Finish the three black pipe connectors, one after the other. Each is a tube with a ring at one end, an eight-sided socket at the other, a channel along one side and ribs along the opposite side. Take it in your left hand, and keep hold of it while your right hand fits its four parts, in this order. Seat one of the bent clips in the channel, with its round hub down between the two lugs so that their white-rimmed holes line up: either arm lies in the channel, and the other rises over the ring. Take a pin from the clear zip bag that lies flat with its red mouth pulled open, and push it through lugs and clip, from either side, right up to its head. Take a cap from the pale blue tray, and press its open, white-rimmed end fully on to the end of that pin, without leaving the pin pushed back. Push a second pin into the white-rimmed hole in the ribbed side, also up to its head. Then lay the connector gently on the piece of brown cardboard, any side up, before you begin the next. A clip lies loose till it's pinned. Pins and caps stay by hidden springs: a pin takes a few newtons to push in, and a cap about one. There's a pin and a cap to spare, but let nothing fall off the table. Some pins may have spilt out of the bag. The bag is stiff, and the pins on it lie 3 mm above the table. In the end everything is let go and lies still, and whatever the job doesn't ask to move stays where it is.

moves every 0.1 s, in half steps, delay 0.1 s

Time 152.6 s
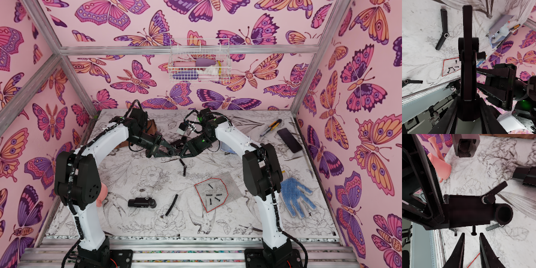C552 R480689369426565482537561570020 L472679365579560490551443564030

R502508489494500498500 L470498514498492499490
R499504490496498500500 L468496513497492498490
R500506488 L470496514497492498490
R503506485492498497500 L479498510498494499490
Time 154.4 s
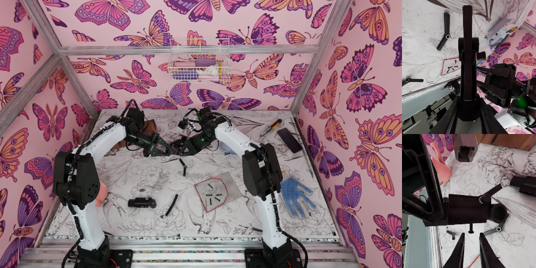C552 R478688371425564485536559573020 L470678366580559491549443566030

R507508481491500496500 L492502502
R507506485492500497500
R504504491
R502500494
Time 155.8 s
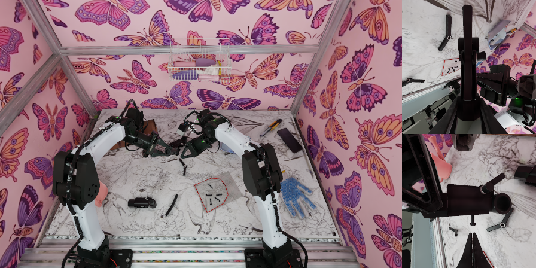C552 R479690368426565481537562569000 L470679366580559490549443566030

R499496502 L529496481500510500490
R497494505 L521496485500506500490
R492490509507500504500 L524494482497508498490
R490486512510498506500 L530492476496510495490
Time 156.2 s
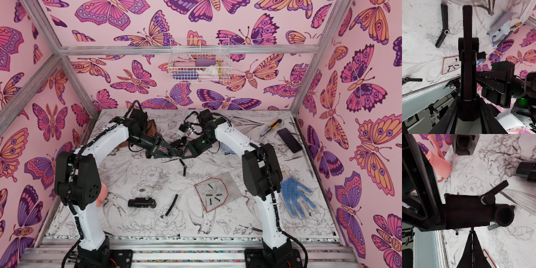C552 R480690367427565480537563568000 L472679364580559488551443564030

R485482516513498509500 L534490469493512493490
R481478519515498510500 L540488464491512492490
R481480519515498510500 L539488465491512492490
R484480518515498510500 L536488466491512492490
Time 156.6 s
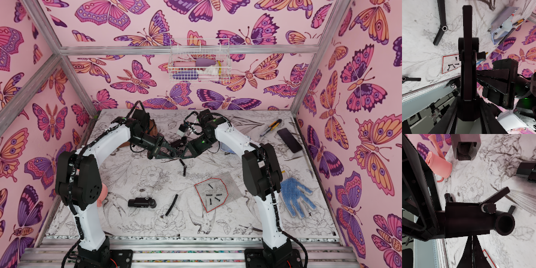C552 R480690367427565480537563568000 L474679362580559486553443563030

R483480520515498510500 L539488465491512492490
R483480520515498510500 L541488462491514492490
R483480520515498510500 L545488460491514492490
R483480520515498510500 L548488459491516492490
R482480521517498511500 L545486460492514490490
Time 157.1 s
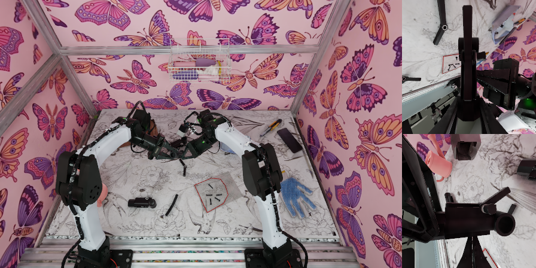C552 R480690367427565479537564567000 L475679362579559486553443563030

R480478523519498512500 L544486462492514490490
R482482521516498508500 L532488473493510493490
R485484519515498507500 L522490481494506494490
R486486517515498507500 L515490488496504495490
R486486517515498507500 L515490488496504495490
R488486516513498506500 L510492492496502495490
R488488516513500506500 L505492496498502496490
R490490515511500505500 L503494499498500496490
R492490512509500504500 L499494502499498497490
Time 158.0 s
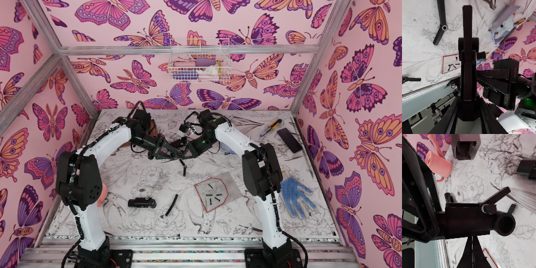C552 R480690367427565479537564568000 L475679362579559486553443563030

R496492509506500502500 L497496505
R498494506 L494496506500498500490
R498496506 L496498502
R498496506 L496498502
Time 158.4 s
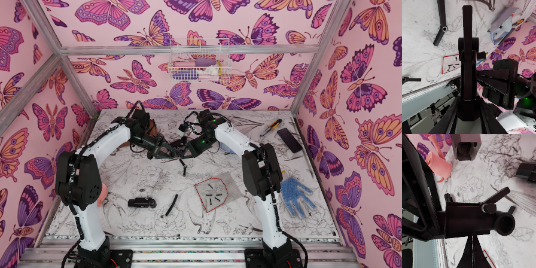C552 R479690367426565480537563569000 L474679363580559487553443563030

R500496504
R501496503
R501496503
R501496503
R501496503
R501496503
R501496503 L502496501
R501496503 L502496501
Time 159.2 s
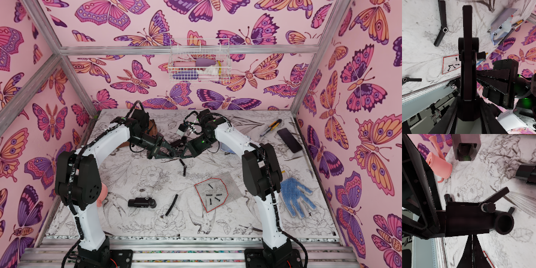C552 R479690368426565481537563569000 L474679363580559487553443563030

R501496503 L502496504
R501496503 L502496504
R501496503 L502496504
L502498504
R501496503
R501496503
R501496503
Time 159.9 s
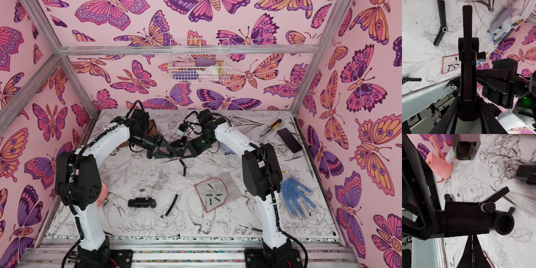C552 R479690368426565481536562569000 L474678363580559487553443563030

hold
hold
hold
hold
hold
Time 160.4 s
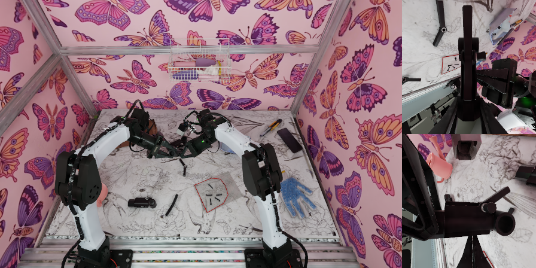C552 R479689368426565481536562569000 L474678363580559487553442562030

hold
L509502494497502501490
L518502487497504501490
L521504485497506501490
L524504482497506501490
L524504482497506501490
R497496505 L524502482497506498490
R493492507507500504500 L528500475495508497490
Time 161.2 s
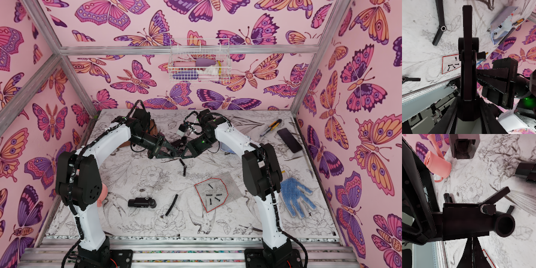C552 R480690367427566480538562569000 L475678363579560487553443562030

R488488511507498507500 L532498468492510495490
R486484515511498509500 L538496460490514494490
R482480517514498511500 L545492453488516490490
R481480519514498511500 L545492453488516490490
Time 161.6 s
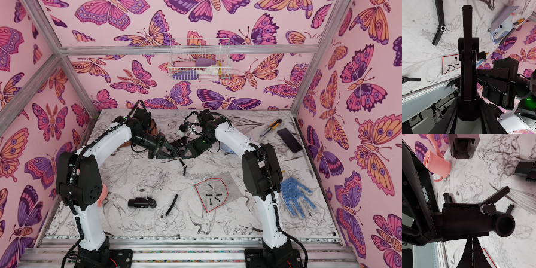C552 R480690367428566480538562568000 L475678362579560487554443562030

R479480518514498511500 L544492454488514490490
R478480519514498511500 L544492454488514490490
R478478519516498512500 L541492455488514490490
R481482519514498511500 L529492466489510491490
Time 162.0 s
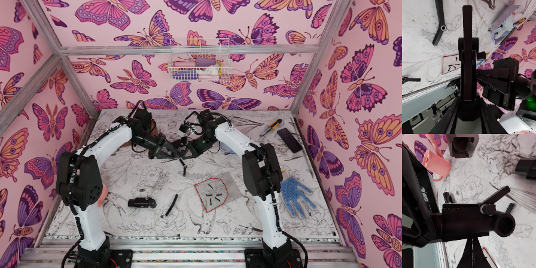C552 R480690367428566480538563568000 L475678362578560486555443561030

R482484517512498510500 L521494475491506492490
R484486514511498509500 L514496483493504493490
R484486514511498509500 L514496483493504493490
R487486513509498508500 L509496487493502493490
R487488513509498508500 L504496491494502494490
R488490511507500507500 L500498496494500494490
R489490510507500507500 L497498498496500495490
R491492506504500505500 L494500501497498498490
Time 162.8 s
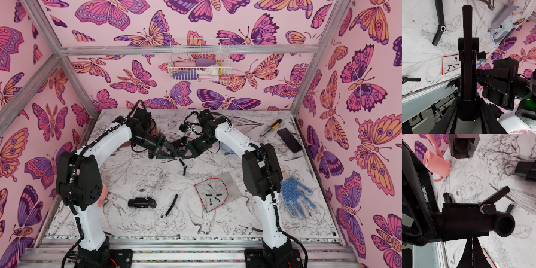C552 R480690367428566480538562569000 L475678362579560487554443562030

R495494504 L492502502
R497496501 L494502501
R497496501 L496502500
R496496500 L498504499
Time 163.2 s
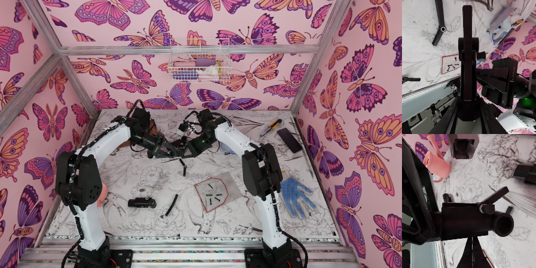C552 R480690368427566481537561570000 L474677363579560487553443562030

R497498498 L499506497
R498498496 L499508497
R498498496 L499508497
R498498496 L499508497
R498498496 L499508497
R498498496 L499508497
R498498496 L499508497
R499498497 L499508497
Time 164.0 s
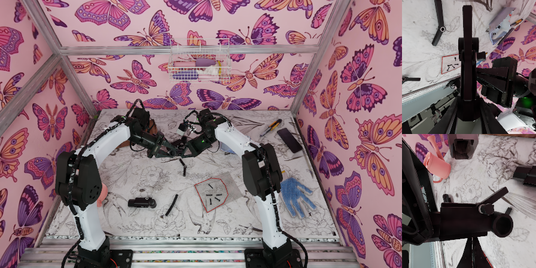C552 R479690369427566482537561570000 L474677363580559487553442562030

R499498497 L499508497
R498498496 L499508497
R498498496 L501506498
R499498497 L501506498
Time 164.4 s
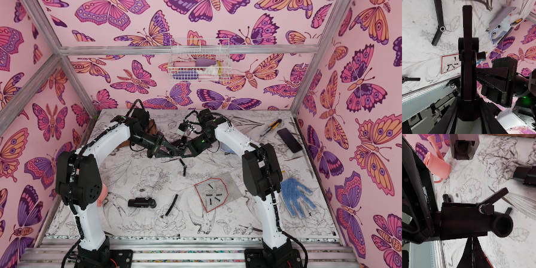C552 R479690369427566482537561570000 L474677363580559487553442562030

R499496497501496503500 L494506501499496502490
R498494499505494503500 L490504505
R498492499509490504500 L486504507499494502490
R498492499509492504500 L488504507
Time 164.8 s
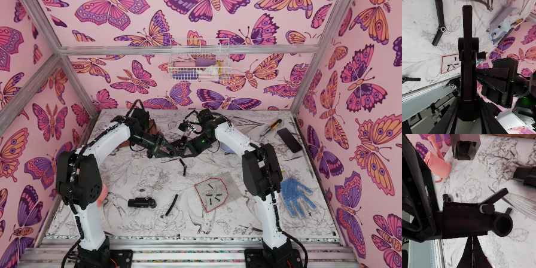C552 R479690369427566482536560571000 L474678363580558487552442563030

R498492499505494503500 L490504505
R498494499 L494504501
R498494496 L497504501
R499494497 L497504501
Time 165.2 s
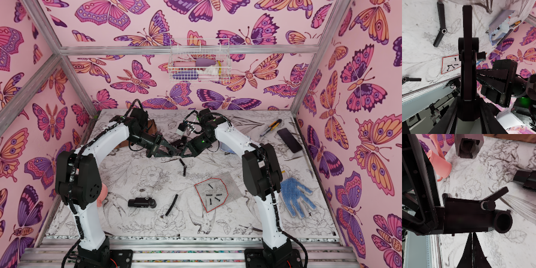C552 R479690369427566482534558574000 L473678364580558488552442563030

R499494497 L497504501
R498494496 L497504501
R499494497 L497504501
R499494497 L496504500
R498494496 L496504500
R499494497 L496502500
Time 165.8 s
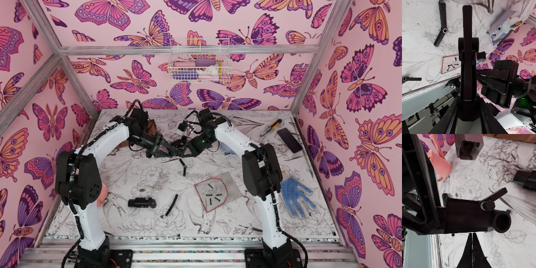C552 R479690369427566482534558574000 L473678364580558487552443564030

R498494496
R498494496
R499494497 L509500494502502501490
R499494497 L519500486502506501490
R498494496 L526498481502508501490
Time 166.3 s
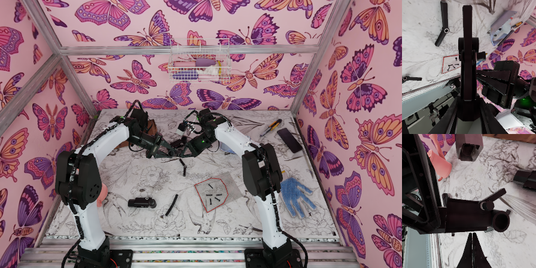C552 R479690369427566482534558574000 L473678363580559487552444565030

R499494497 L529496481503510499490
R497492498 L526496481503508499490
R496492500502498504500 L526494481503508499490
R492488505506498506500 L531492475499510497490
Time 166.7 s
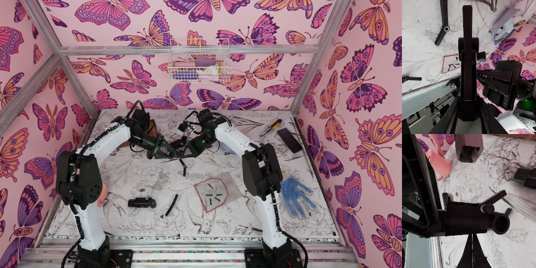C552 R480690368427566482535559573000 L474679363579559486553444564030

R487484509509496508500 L534490469499512494490
R484480511511496509500 L542486460495514492490
R480476513513496513500 L548484455492516490490
R479476515513496513500 L546484454493516488490
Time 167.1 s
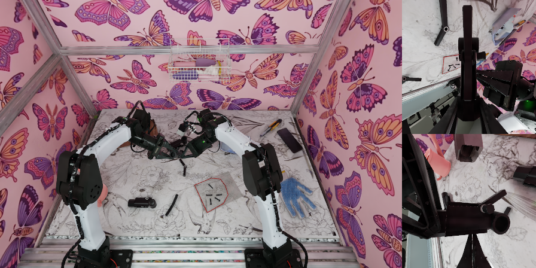C552 R480690368428566481536559572000 L474679362579559486553444564030

R476476515515496514500 L545482455495516490490
R476474515515496514500 L545482455493516488490
R476474515515496514500 L544482457493516488490
R478478512513496513500 L533484467497512491490
R481480511511496512500 L522486476497508493490
R482482510511496509500 L516486482497506493490
R482482510511496509500 L516486482497506493490
R483484508509496508500 L511488486499504494490
R486484507509496508500 L508488491500504496490
R487484506509496508500 L503488495500502496490
R488486504507496507500 L498490499
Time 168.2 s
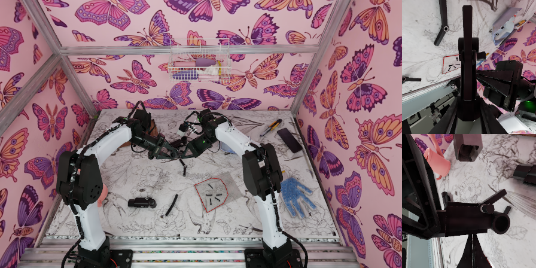C552 R480690368428567481536559572000 L475679362579560486553444564030

R489488502506496506500 L496490502502500497490
R493490500504496505500 L495490504504498498490
R494490498 L496492502
R494490498 L499492502
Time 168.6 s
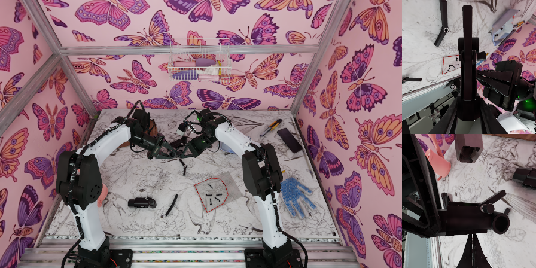C552 R480690369427566482535558574000 L474679363579559486553444564030

R495492497 L500490500
R495492497 L501490498
R495492497 L501490498
R495492497 L501490498
R495492497 L501490498
R495492497 L501490498
R495492497 L501490498
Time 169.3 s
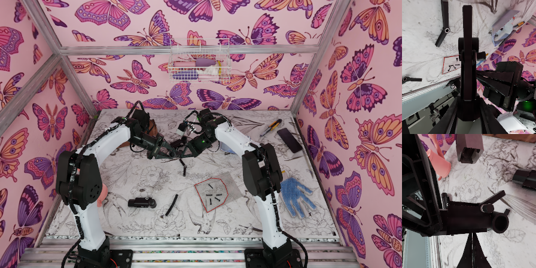C552 R480690369427566482534558574000 L474679363579559487552444565030

R498492496 L501490498
R498496496 L502490497
R499496497 L502492497
R499498497 L502492497
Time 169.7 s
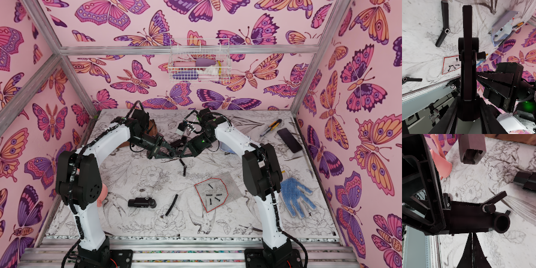C552 R479689369427566482533557575000 L473679363579559487552444565030

L502492497
L502492497
L502492497
L502492497
L501494498
L503494499
R499500497 L496494502
R498500496 L492494505501498498490
R497502498 L490494508
L490494508
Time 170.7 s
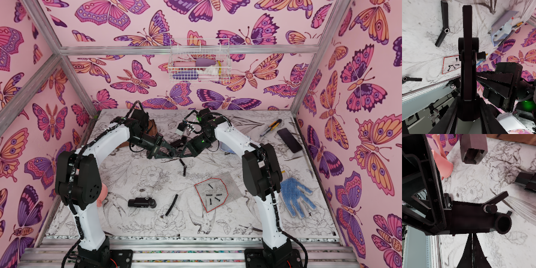C552 R479689369426565482532558575000 L473679363580559487552444565030

L494496506
R503504502 L498494503
R503502502 L501494503
R503502502 L500496504
R503502502 L500496504
R503504502 L501496503
R503504502 L501496503
R503502502 L501496503
R503504502 L498496503
R503504502 L499496502
R503504502 L500496504
R503504502 L500496504
R504504505 L500496504
R503506507 L500496504
R503506507 L500496504
R503506507 L501496503
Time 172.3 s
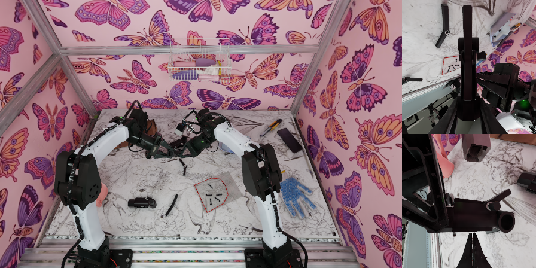C552 R478689368426565481532558575000 L472679364580559488551444565030

R504506505 L501496503
R504506505 L500496504
R504506505 L501496503
R504506505 L501496503
R504508505 L500496504
R505508503 L501496503
R505508503 L501496503
R505508503 L501498503
R505508503 L499498502
R505508503 L499498502
R505508503 L499498502
R505508503 L494498506502498501490
R503508502 L489498510502496501490
R502508501 L490498508
R502508501 L494498506
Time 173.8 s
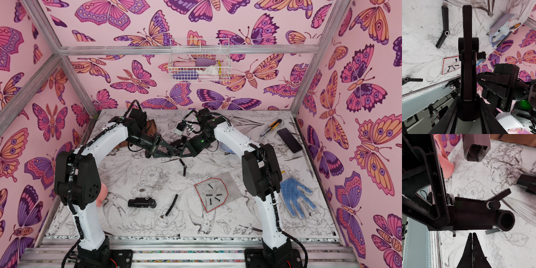C552 R478688369426565482532558575000 L471679364580559489551443565030

R502508501 L498498503
R502508501
R500508500
R500508500
R500508500
R502508501
R502508501
R502508501
R502508501
R502508501
R502508501
R501508503500502496500
R501508506
R501508506
R503508507
